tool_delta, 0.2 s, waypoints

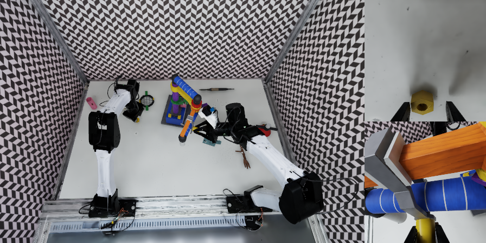R 78 732 375, -87 45 21, 35 26 90, 20. L -234 919 541, 2 100 2, 49 -3 87, 42. Camera 943, 2 87 49, 100 -2 0

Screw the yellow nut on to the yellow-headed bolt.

R500500500500500500480 L500495512503499500501
